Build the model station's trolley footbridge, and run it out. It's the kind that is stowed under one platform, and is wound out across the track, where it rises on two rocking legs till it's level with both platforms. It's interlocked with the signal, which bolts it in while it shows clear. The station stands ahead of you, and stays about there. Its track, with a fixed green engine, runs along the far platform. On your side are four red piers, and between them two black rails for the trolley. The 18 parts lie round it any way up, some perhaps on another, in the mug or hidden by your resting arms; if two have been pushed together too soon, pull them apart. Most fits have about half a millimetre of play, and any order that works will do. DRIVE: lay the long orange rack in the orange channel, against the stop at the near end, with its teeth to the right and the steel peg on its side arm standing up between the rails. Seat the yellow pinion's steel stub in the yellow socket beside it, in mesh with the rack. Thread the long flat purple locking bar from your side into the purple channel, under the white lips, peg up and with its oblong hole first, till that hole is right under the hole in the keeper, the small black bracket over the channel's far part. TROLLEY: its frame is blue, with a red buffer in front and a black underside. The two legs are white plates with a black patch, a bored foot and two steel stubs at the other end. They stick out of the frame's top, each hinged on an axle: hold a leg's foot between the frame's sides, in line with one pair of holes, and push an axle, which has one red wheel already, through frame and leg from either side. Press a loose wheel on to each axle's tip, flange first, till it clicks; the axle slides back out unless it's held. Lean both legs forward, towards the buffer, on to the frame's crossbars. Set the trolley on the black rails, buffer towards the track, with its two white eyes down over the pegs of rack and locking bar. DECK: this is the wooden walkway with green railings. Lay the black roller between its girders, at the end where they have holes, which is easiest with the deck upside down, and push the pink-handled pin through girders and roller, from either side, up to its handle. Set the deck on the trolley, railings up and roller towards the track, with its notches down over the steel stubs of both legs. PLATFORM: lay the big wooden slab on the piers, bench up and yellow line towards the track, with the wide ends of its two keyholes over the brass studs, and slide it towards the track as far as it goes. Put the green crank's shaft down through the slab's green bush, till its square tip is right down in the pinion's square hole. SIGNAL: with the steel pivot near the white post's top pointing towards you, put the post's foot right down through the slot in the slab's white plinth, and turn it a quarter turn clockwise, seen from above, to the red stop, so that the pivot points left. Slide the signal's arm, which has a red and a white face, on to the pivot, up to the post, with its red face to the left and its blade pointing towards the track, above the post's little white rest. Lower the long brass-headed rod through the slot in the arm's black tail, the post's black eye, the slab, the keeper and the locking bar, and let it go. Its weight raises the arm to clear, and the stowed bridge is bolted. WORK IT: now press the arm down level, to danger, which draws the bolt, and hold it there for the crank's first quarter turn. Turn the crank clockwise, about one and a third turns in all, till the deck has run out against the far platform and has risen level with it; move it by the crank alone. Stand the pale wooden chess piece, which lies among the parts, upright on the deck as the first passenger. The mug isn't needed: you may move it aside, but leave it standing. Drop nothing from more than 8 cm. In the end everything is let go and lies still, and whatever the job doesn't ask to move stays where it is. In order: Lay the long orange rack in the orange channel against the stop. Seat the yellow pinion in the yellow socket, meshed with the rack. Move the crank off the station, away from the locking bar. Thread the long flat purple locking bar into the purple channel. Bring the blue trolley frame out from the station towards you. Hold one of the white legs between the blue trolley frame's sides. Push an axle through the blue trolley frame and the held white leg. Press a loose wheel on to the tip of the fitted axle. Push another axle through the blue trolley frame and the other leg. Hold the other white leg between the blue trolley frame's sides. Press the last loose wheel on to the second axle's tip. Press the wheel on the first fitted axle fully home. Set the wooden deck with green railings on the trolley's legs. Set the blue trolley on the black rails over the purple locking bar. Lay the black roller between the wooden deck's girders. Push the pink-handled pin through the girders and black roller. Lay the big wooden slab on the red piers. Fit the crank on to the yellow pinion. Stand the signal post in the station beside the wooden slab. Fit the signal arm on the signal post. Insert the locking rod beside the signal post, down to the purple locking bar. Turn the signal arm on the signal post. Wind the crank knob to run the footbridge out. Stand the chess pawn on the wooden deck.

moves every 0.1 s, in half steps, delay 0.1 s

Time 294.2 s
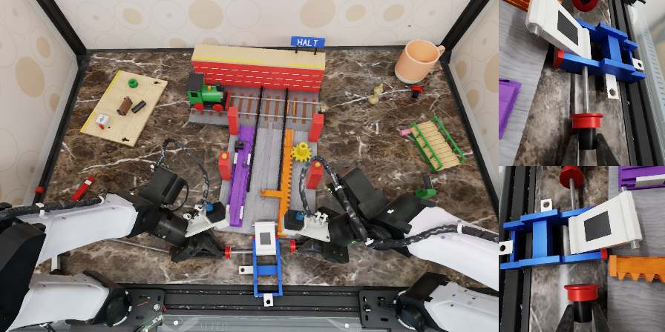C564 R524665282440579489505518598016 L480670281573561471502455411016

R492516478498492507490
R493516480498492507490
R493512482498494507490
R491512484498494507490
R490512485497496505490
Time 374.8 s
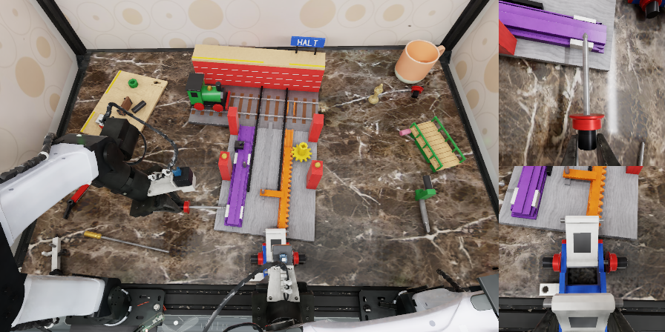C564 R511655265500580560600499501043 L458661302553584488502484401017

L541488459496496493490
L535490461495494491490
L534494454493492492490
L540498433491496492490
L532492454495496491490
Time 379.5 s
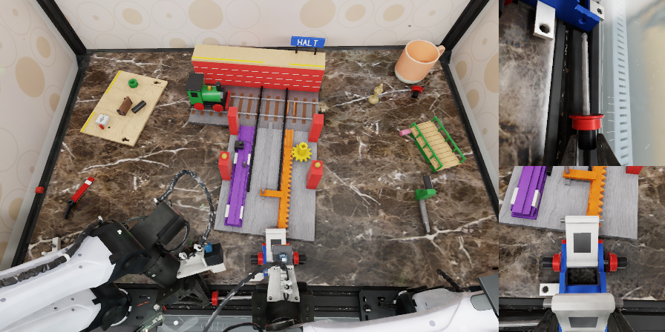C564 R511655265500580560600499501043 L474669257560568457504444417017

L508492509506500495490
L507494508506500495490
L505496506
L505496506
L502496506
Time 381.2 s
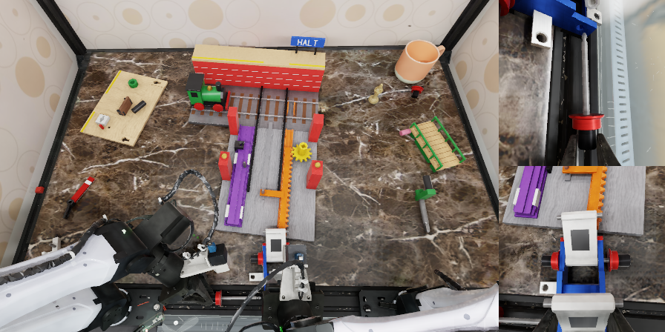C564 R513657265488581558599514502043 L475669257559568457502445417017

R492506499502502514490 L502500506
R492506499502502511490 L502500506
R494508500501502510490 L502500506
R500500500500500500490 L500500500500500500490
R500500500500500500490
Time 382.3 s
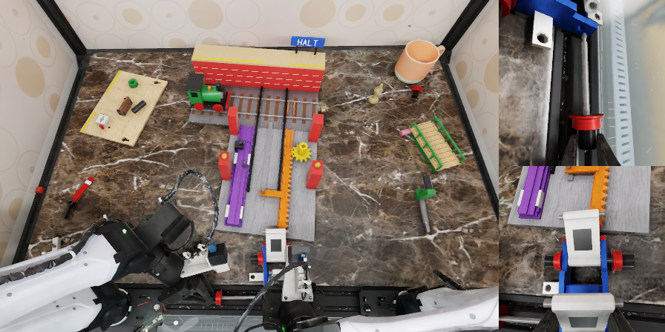C564 R512658265486580559599515502043 L475669257559568456503444417017

R499502498500502484490 L505496506
R502502499498502483490 L503498503
R502502499497502481490
R503508497497500481490 L501500504
R506514498497500484490 L501500504
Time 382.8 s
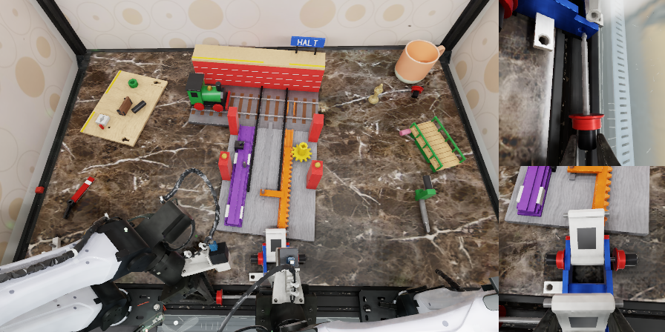C564 R510658264493580559600507502043 L476669258559568456503444417017

R510518499498500489490 L501500504
R510524499498500491490 L501500504
R510528499498500491490 L501500504
R510528499498500491490 L501500504
R500500500500500500490 L500500500500500500490
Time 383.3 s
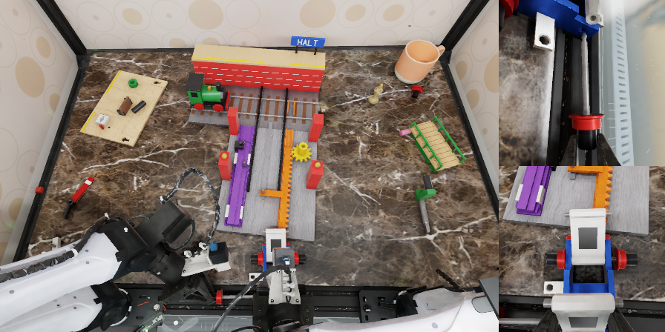C564 R510658264494580560600506502043 L476669258559568456503444417017

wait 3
R504500502498500501490 L500500503
R510500505496502501490 L501500504
R514502504 L501500504
R518502503
R516508500
R510512499
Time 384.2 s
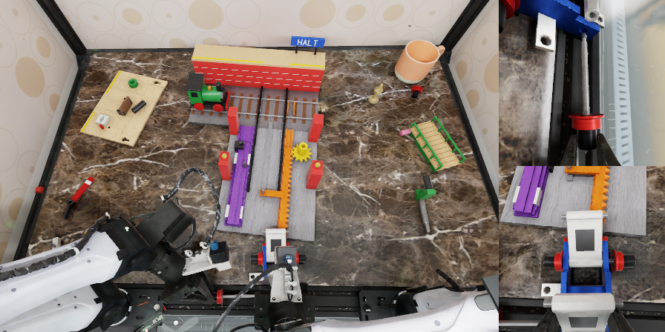C564 R511658265495580560600506501043 L476669258559568456503444417017

R506516498496500498490
R506520498496500495490
R504524499496500493490
R503530497498500491490
R503528497498500491490
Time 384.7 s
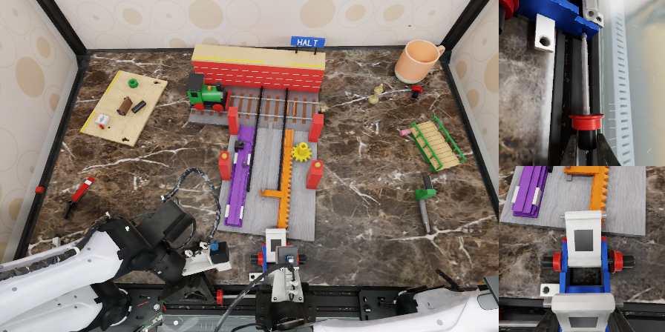C564 R511658265494580560600506501043 L476669258559568456502444417017

R500500500500500500490
R500500500
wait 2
R502498499 L497500500
R502494499 L494500502
R503494497499504498490 L494502505500504500490
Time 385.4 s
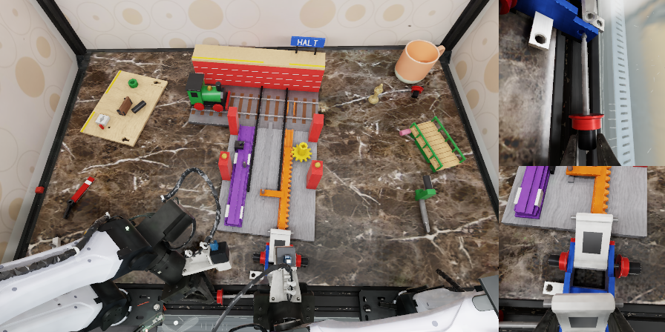C564 R511658265495579560600506501043 L476669258559568457502445417017

R505494496497508500490 L497502508500508500490
R505496496497510500490 L498502507499510498490
R508500493497512500490 L498500507500510497490
R510502494496512498490 L498500504499510496490
R510502494496514498490 L497498503499512496490
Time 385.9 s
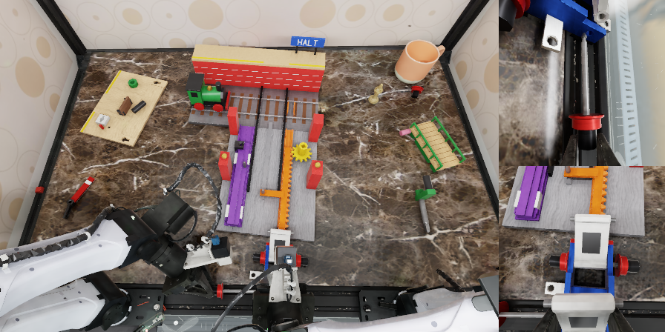C564 R511657265497580560600506497043 L476670261557568455499445416017

R509502495496512498490 L499498498497510497490
R509504495496512498490 L500496494497508497490
R510504496496508498490 L501496492496506498490
R509502498497506497490 L499498490496504498490
R506502498 L499498490
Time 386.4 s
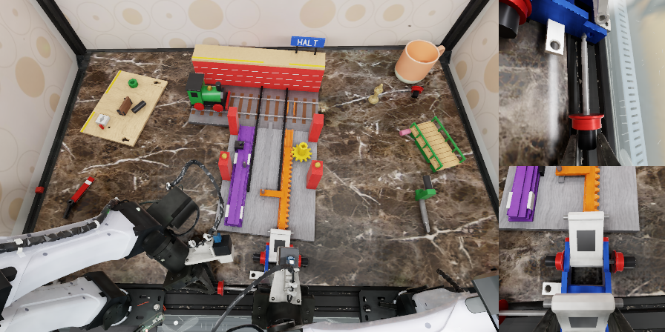C564 R511657264499580560600507493043 L476670263556568453495446416017

R506500498 L498498489
R506502498 L498498489
R506500498 L498498489
R506500498 L496498490
R506502498 L498498489
R506502498 L496498490
R506500498 L498498491
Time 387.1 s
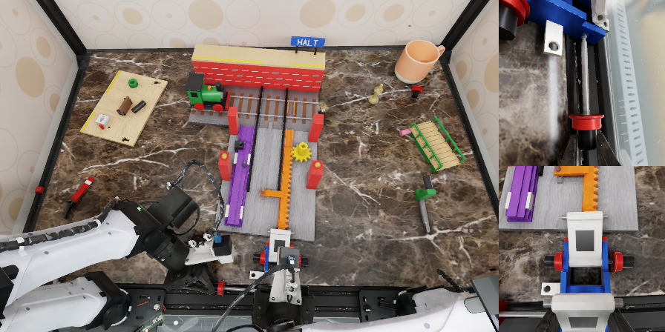C564 R511657264499580560600506493043 L476669262556568453494446416017

R506502498 L496498490
R506502498 L498498491
R506500498 L498498491
R506500498 L498498491
R506500498 L498498491
R506502498 L498498491
R504502499 L498500494
R504500499 L498500494
L497500497
L499502496
L497502497
hold
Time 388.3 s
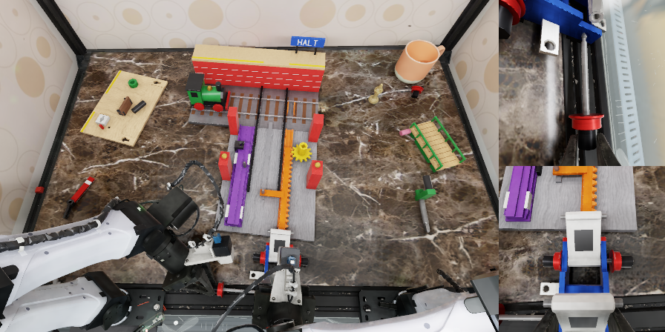C564 R512657264500580559600506492043 L476669262556567452494445417017

hold
L497502497
L497502497
L497502497
hold
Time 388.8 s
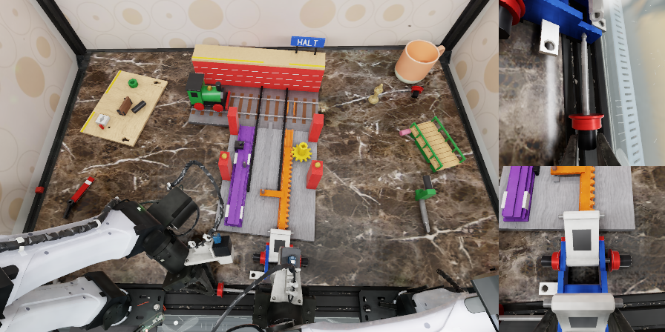C564 R512658264501581559599505491043 L476669262556567452494445417017

L497502497
R497504500 L498502494
R497510500 L498502494
R497512500 L498502494
R497516500 L499500498
R497520500
R497524500499500498490
R497528500
R500500500
hold
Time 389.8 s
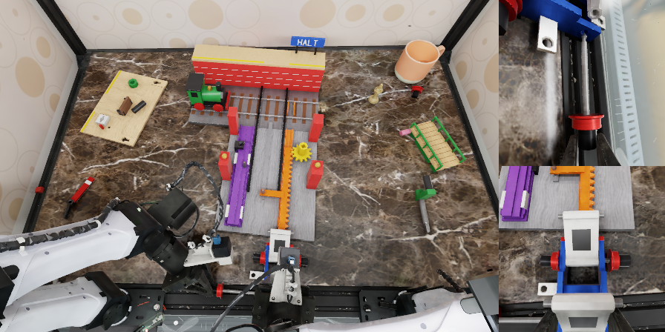C564 R512658264502581559600504491043 L476669261556567451494445417017

hold
hold
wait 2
R496500498
R492500499502498499490
R492500499
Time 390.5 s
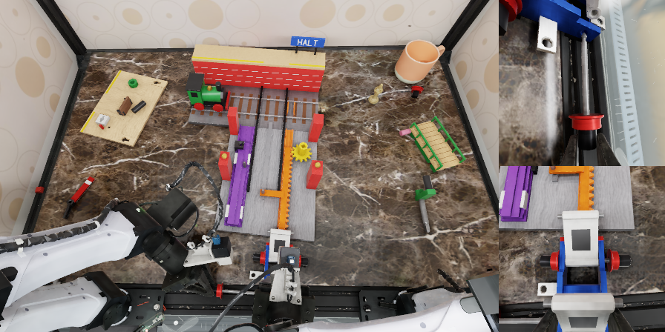C564 R512658264502581559599504491043 L476669261556567452494445417017

R494500500
R498500501
R500500500
hold
R500502500
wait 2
R500504500
R500504500
R501506502
R501506502
R500510500
R501512502
R501516502
R501520502
R501524502
R501526502
R503528500500498497490
R503530500
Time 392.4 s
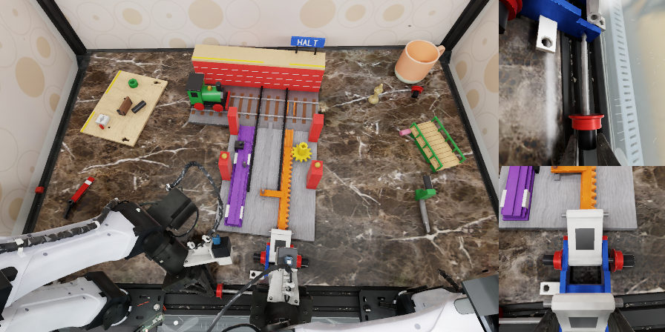C564 R511658264502581559599504491043 L476669261556567452495445417017

R503530500
R504530499
R504530499
R504530499
R504528499
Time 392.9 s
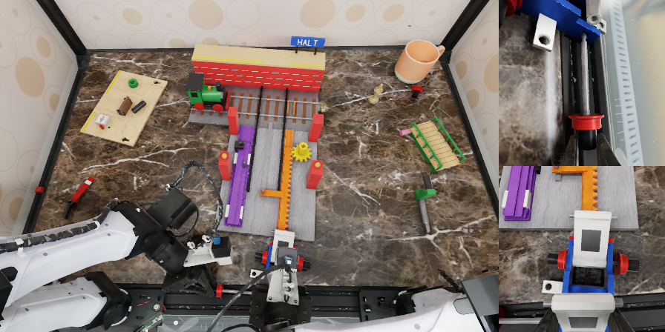C564 R511658264501581559599505491043 L476669261556567452495445417017

R504528499
R506530498
R506528498
R504524499
R504520499500498497490
R502510496502498499490
R500500494501498502490
R499496496501500507490
R499492498503500513490
R499492498503500516490
R499494498502500517490
R497492500503500516490
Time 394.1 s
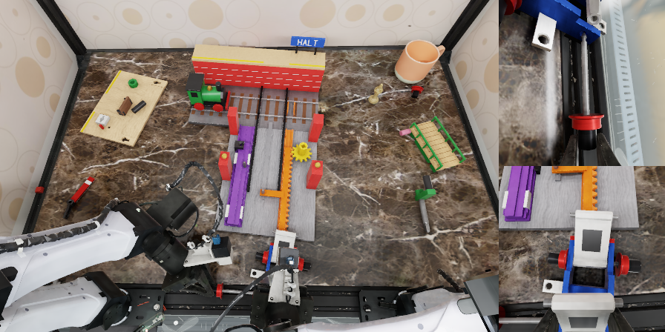C564 R511658264500581559599507490043 L476669261556567452495445417017

R496492501503500513490
R496492501504500510490
R496492501505498509490
R496492501504498507490
R497492503504498507490
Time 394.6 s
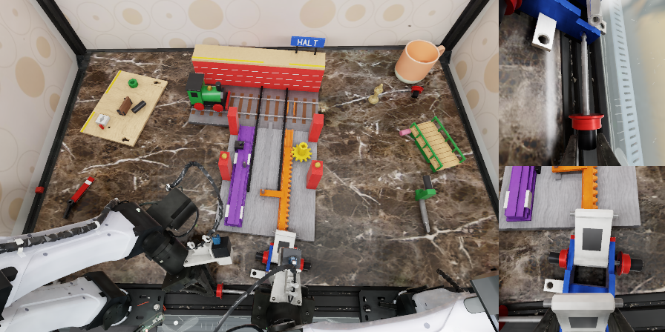C564 R511658264498581559599510490043 L476669261556567452495445417017

R497490503504498507490
R497490503504498507490
R498490501504498507490
R498492501504498507490
R498490501504500507490
R498492501504498507490
R498490501504498507490
R497490503504498507490
R498490501504498507490
R498490501504498507490
R498490501504498507490
R498492501504498507490
R498492501505498506490
R497492503505500506490
R497492503505500506490
R497492503504500505490
R497494503504500505490
R497494503504500505490
R497494503504500505490
R501496504504500505490
R505500503504500505490
R510502502
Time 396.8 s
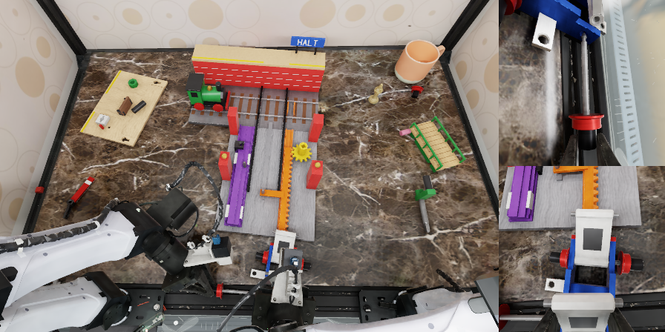C564 R511658264497581559599511490043 L476669261556567452495445417017

R513500499
R513498499
R516498500
R514500501
R508500501
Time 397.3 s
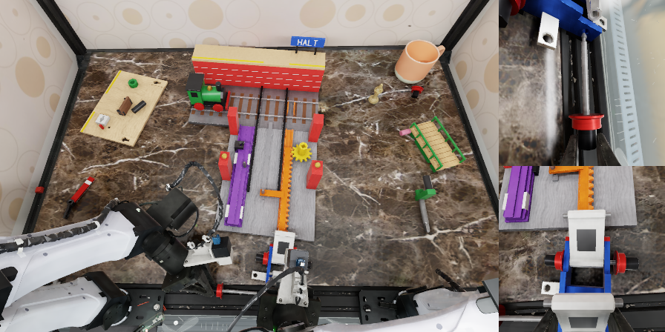C564 R513659264496580560599513490043 L476669261556567452495445417017

R506498500
R504498502
R504498502
R504498502
R504498502
R504498502
R504498502
hold
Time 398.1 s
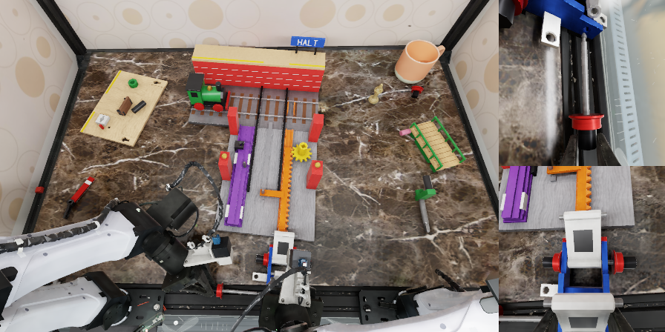C564 R514659264495580560599513490043 L476669261556567452495445417017

hold
hold
hold
R500504497 L502500499
R500510497 L502500496498502501490
R499514496499500496490 L503500495
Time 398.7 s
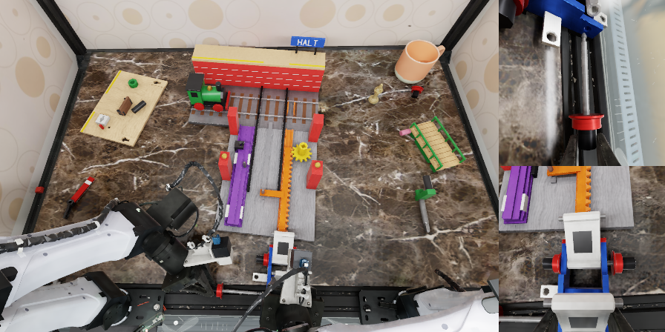C564 R514659264495579561599513491043 L476669261556567452495445417017

R498518494498500491490 L506500495500504503490
R495518494498500489490 L507500496
R495520494498500486490 L510500499
R493516495497500484490 L510500505
R493516495496500483490 L508500506
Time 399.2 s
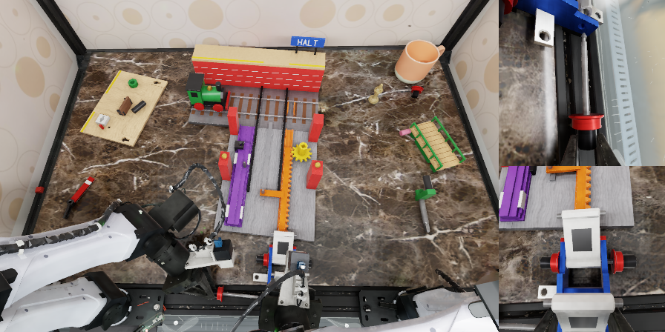C564 R514660264498579561599509491043 L476669260555567450493444417017

R493512495494502487490 L507500508
R495508494494500490490 L505500506
R496508493493500492490 L505500506
R496508493493500492490 L505500506
R496508493493500492490 L505500506
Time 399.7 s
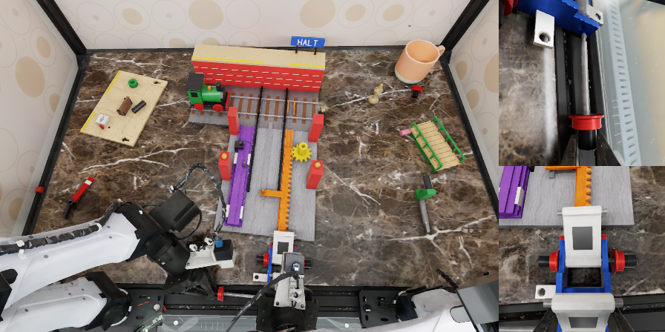C564 R513661263501579562599506491043 L477669260555567450493444417017

R496508493495500494490 L505500506
R496508493495500494490 L505500506
R498508494495500494490 L504502505
R496508495495500494490
R496508495495500494490
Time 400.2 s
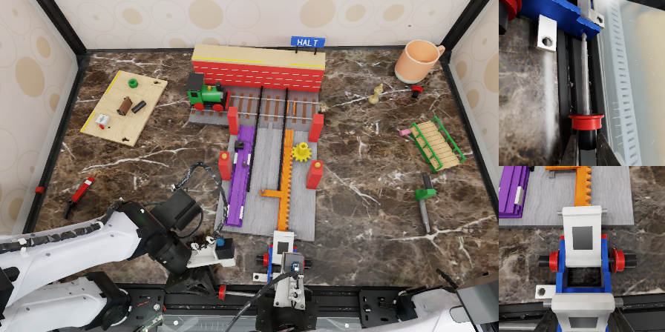C564 R513661263501579562599506491043 L477669260555567450494444417017

R498508494495500494490
R498508494495500494490
R498508494495500494490
R496508495495500494490
R496508495495500494490
R498508494495500494490
R498506494495500497490
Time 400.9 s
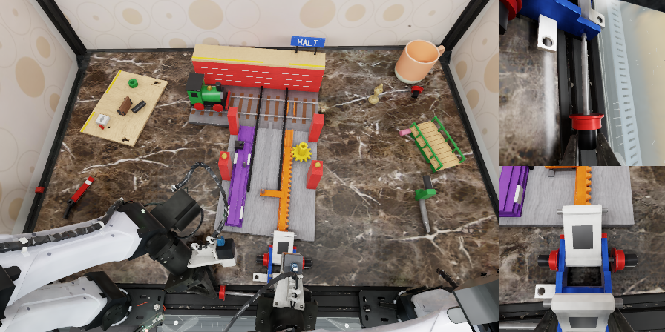C564 R513661263501579561599505491043 L477669260555567450494444417017

R498506494495500497490
R497506497496500495490
R497506497496500495490
R497506497496500495490
R496506495496500495490
R497506497496500495490
R497504497
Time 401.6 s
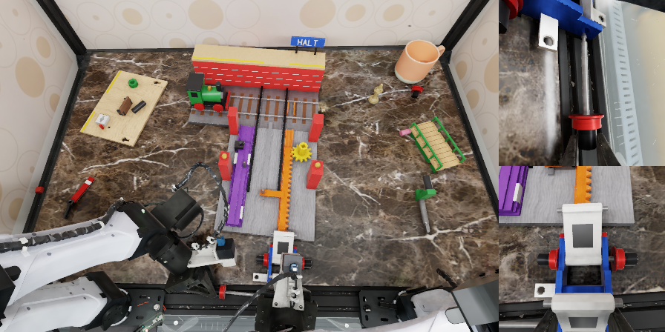C564 R513662263502579561600504491043 L477669261555568451494444417017

R499502498
hold
L502498499
L505496496500498500490
L507496496
L509496498
L508498501
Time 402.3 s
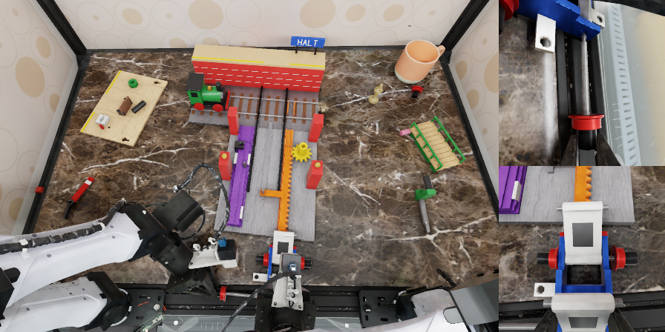C564 R513662263503580560600504491043 L478669260554568450494444418017

L510498502
L513498502
L515498503
L514498504
L515498503
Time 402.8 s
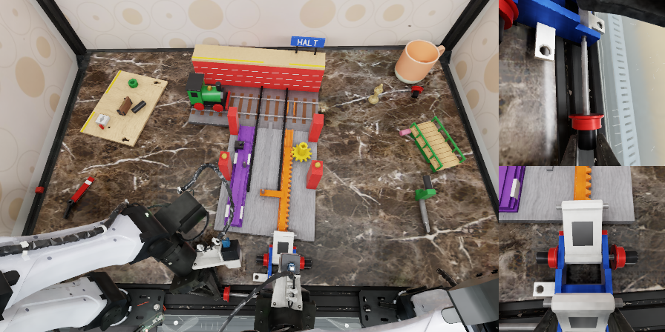C564 R513662262503580560600503491043 L480669260554568450494444417017

L518498503
L515498503
L517498504500498497490
L520498504
L518498506
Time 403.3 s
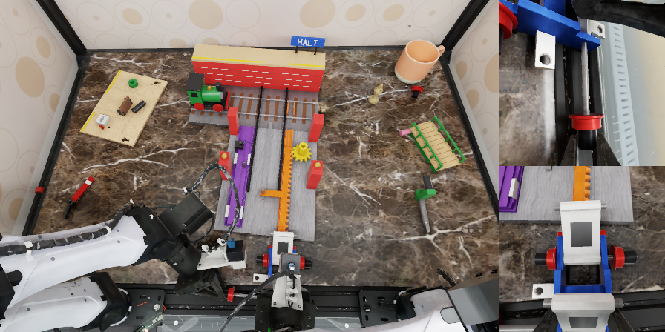C564 R513662263504580560600502491043 L482669259554568450495444418017

L520498504
L520498504
L518498506
L521498506
L521496506
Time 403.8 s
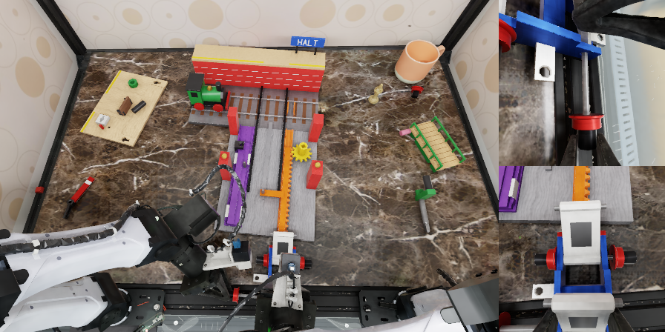C564 R513662263504580560600502491043 L485669259554568450495443418017

L518496506
L521496506
L524498506503498495490
L522498507503498495490
L518496508503498495490
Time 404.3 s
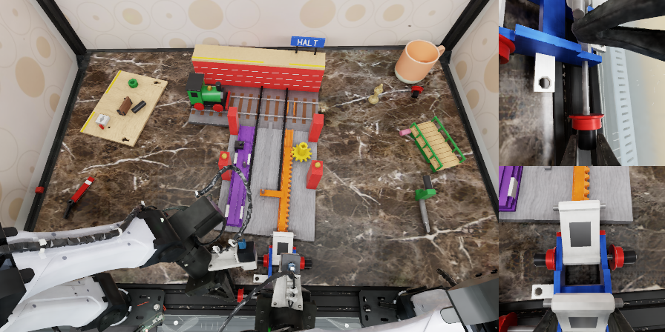C564 R514662262504580559600501491043 L487669259554568450495443418017

R494500500 L514496509505498496490
R493500501 L512496508505498496490
R493500501 L512496508505498496490
R493500501 L512496508505498496490
R493500501 L512496508505498496490
R493500501 L512496508505498496490
R493500501 L500500500500500500490
R493500501
R493500501
R493498501
R494498502501500504514
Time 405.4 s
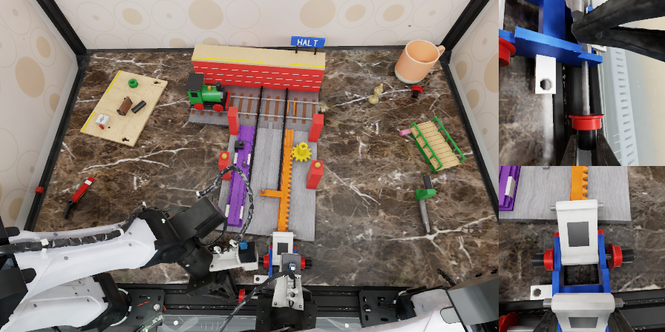C564 R514662262505581559600501491043 L487669259554568450495443418017

R497498503501500502511
R496498501501500502510
R504500499
R504500502
R504500502
R505492496
R503484492
R504462489
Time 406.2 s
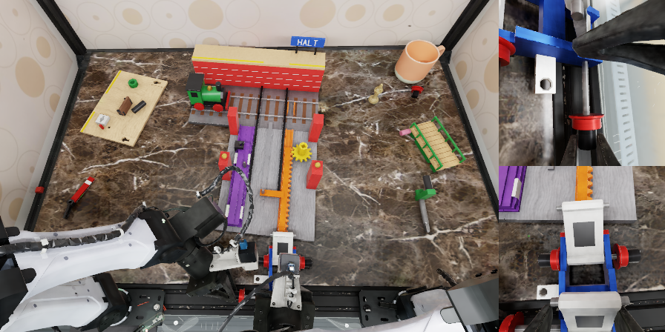C564 R513662262503580560600503491054 L487669259554568450495443418017

R504444486
R505426488
R506414489498500501500
R512400490500498506494
R528394489498496504494
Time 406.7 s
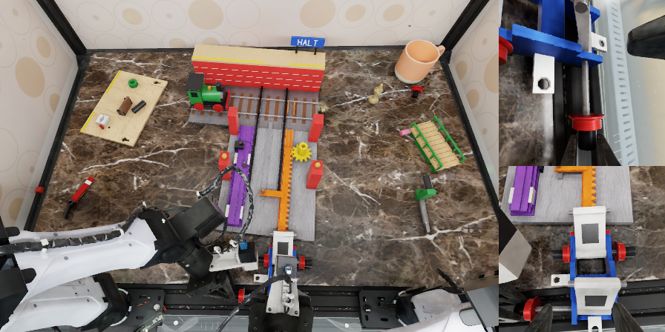C564 R508650260498581559599509491052 L487670259554568450495443418017

R546414489498496494500
R559420491496494490500
R562420492496494490500
R565418489495492491500
R554430514491498489493
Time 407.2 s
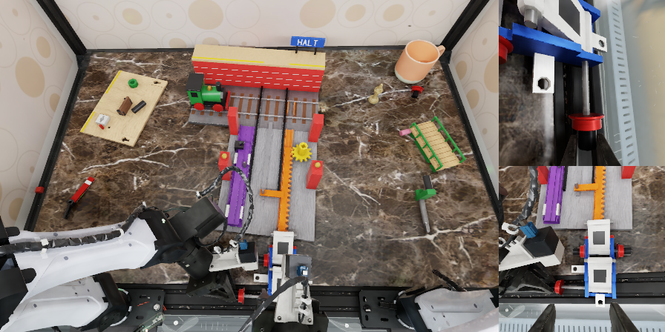C564 R510633256488581557598517496049 L487670259554568450495444418017

R546448537488502486493
R532482562486506481492
R522506571483506478500
R512520572482502479500
R502524567480500483500
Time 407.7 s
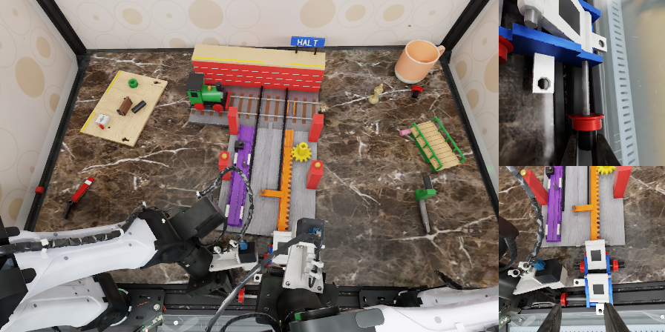C564 R512627270494583555598516487038 L487670259554568450495444418017

R498528565480498486500 L502498499502498499490
R497530564478496487500
R499524535481492490500
R502522536482492492500 L502500496505496496490
R504522544483494493500 L500500494507494496490
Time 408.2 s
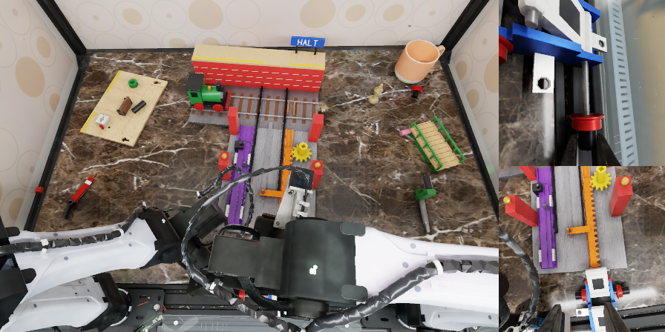C564 R511629285499586551598512482038 L488669259554568451496443418017

R506526559482496494500 L500500494509492495490
R507522542485496495500 L500500497506494498490
R506520537483492496500 L499504498507496499490
R508520543485492497500 L500504500508496501490
R514524559485494497500 L500504500513496499490
